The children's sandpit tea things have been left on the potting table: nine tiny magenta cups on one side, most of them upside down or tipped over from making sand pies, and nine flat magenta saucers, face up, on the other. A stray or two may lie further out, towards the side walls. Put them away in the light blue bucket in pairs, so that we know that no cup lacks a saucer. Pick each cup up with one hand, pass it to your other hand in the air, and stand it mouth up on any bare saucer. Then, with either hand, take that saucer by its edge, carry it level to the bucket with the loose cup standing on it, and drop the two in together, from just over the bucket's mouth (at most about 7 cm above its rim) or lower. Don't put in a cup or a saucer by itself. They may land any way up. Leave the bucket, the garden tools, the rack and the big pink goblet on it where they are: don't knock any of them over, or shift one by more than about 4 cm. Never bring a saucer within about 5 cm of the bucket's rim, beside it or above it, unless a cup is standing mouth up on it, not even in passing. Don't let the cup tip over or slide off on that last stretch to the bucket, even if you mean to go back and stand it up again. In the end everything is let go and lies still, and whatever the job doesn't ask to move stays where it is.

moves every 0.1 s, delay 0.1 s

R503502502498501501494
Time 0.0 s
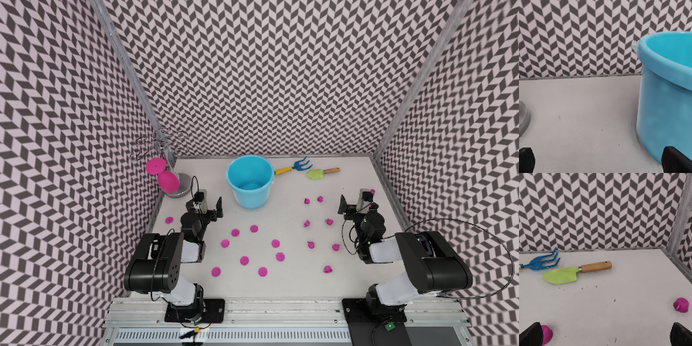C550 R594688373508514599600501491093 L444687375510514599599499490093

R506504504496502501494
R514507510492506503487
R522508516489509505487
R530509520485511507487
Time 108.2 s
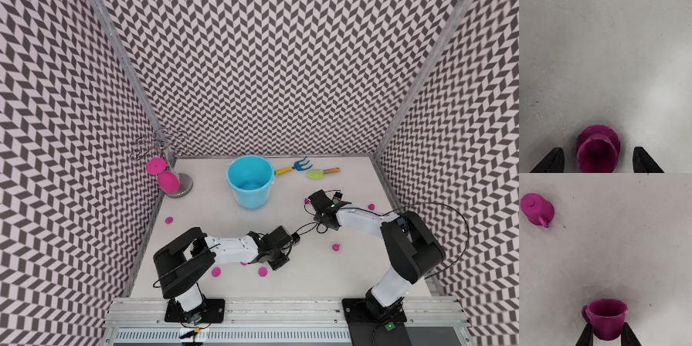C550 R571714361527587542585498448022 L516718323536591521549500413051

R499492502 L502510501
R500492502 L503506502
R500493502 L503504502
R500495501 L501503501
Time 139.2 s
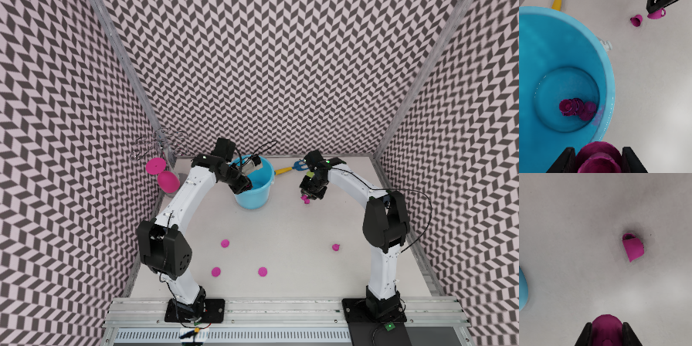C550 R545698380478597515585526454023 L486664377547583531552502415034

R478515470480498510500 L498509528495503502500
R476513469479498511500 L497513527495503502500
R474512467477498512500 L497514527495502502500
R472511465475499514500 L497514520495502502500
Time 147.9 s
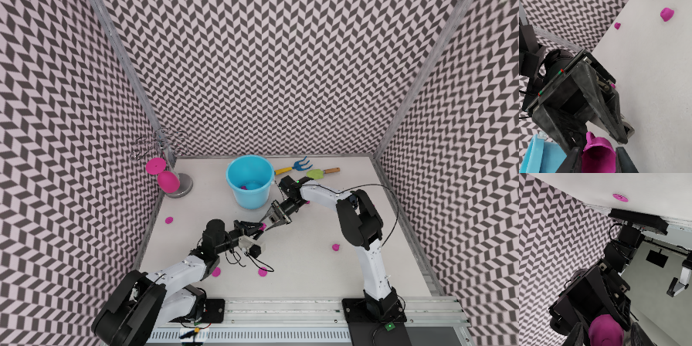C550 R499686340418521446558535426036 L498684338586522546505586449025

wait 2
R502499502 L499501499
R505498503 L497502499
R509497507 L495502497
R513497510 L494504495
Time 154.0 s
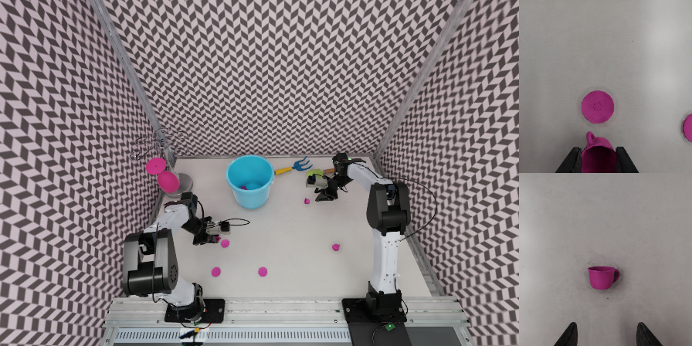C550 R562711388449586503508501600044 L452708338543590500499500400025

R488515497 L520511501
R486518499 L517514499498497500500
R487518503 L509515498498496500500
R488519505 L504514499498496500500
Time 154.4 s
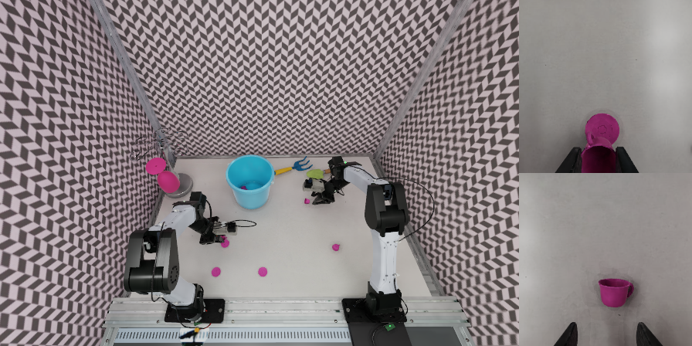C550 R557715386449586502506501600044 L459710339543590500497501400025

R492518505499503500500 L501512498498496500500
R495518503498503500500 L500510497498497500500
R498516502497503500496 L500509496498497500500
R500517500496503500500 L500509496
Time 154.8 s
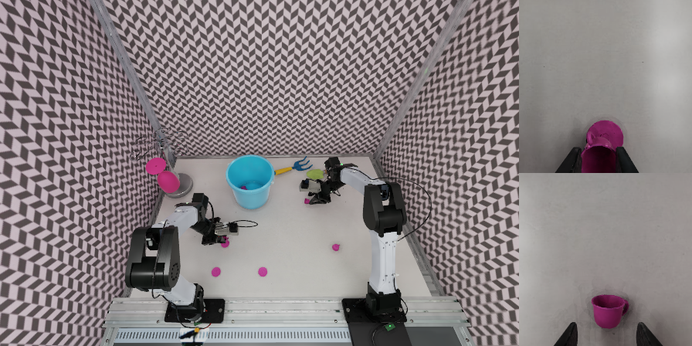C550 R555715388449586505506498600043 L459713339543590501498502400025

R501516499496503500493 L500509495
R501516498496502500495 L500509495
R501516498495502500493 L500509495
R501515498496502500495 L500509495
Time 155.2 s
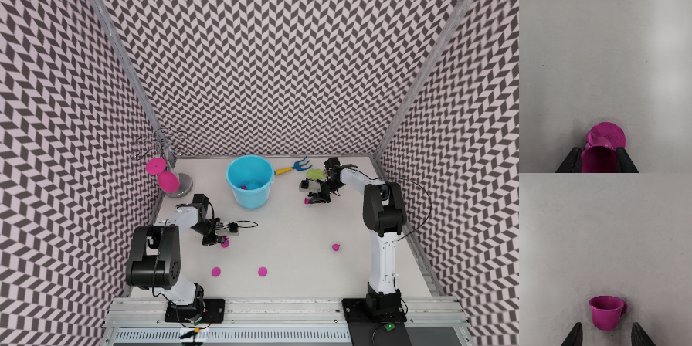C550 R555716388448586505507498600035 L459714340543590501498502400025

R501514498496502500492 L500508494
R501512499497501500495 L500507494
R501507499498501500487 L500506494
R500503500499500500487 L500505494
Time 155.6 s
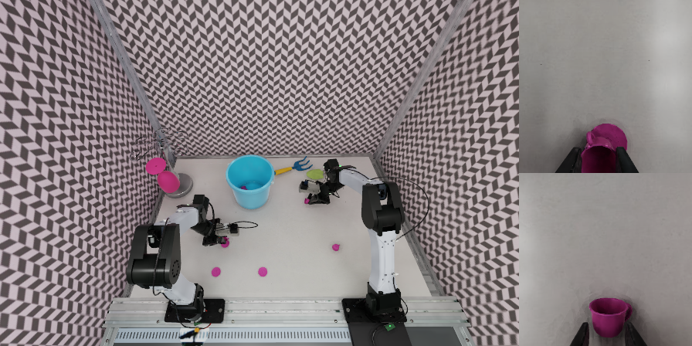C550 R555720387449586503508501600023 L459715340543590501498502400025

R500500500500500500491 L500505494
R500499500500500500493 L500504494
R500499500500500500494 L500504495
R500499500500500500494 L500502497
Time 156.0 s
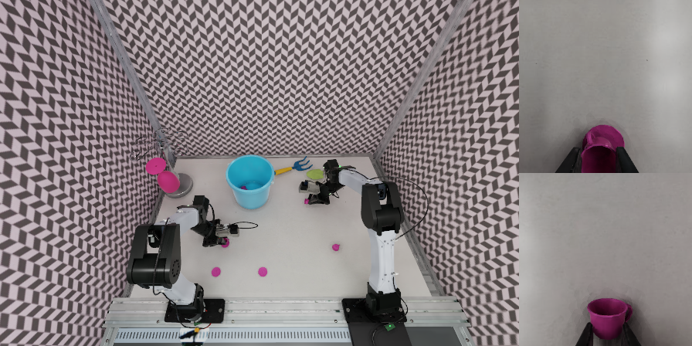C550 R555720387449586503508501600021 L459716339543590500500500400025

R500493503500500500504
R499487507
R499480511 L500500500500500500526
R499476511 L500500499500501500526
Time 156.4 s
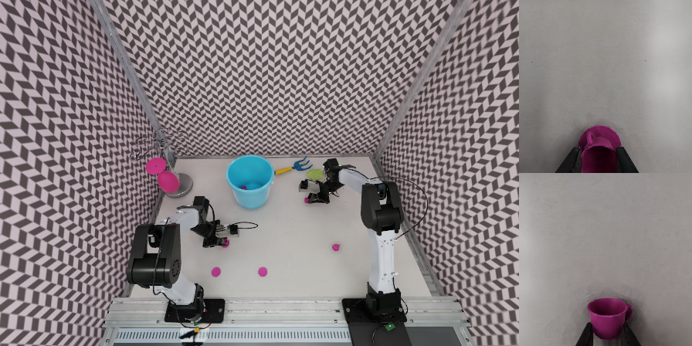C550 R555717390449586504508500600021 L459716338543590500500499400034

R499481506 L500500499500501500517
R500486502
R501494498497500500500 L500503499
R501498497497500500500 L500506499
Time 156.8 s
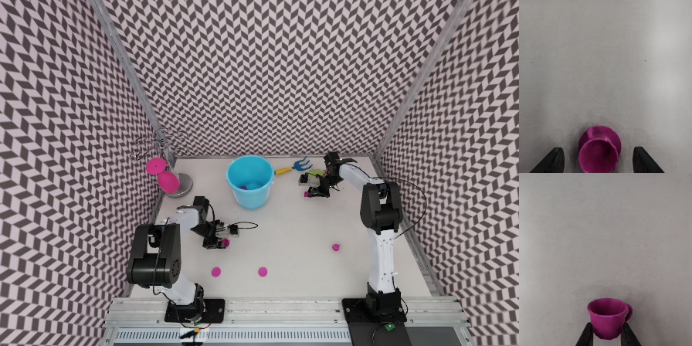C550 R554712392448586505508499600021 L459716338543590500500499400051

R500498497 L501509499
R499497499 L501510500
R499497500 L501509501
R500496501 L500508502
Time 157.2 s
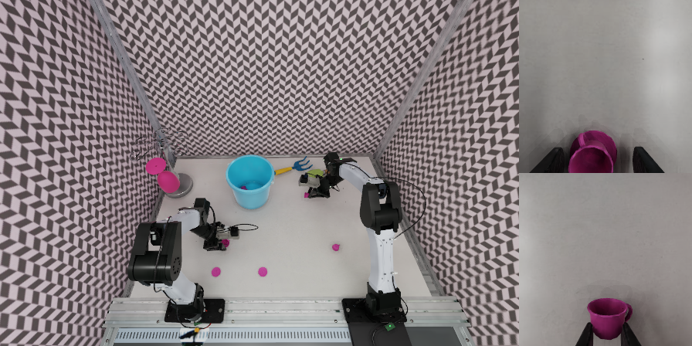C550 R554712391449586504508501600021 L459719337543590498500498400051

R500497501 L500506503
R500498500 L500505503
L500504502
L499504500
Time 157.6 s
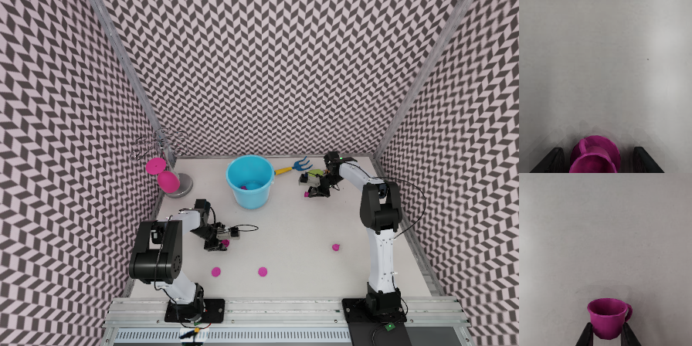C550 R554711392449586503508501600021 L459720338544590500500500400051

L499504499500500501494
L498504499500500502494
L498503498500500502492
L498503497499500502495
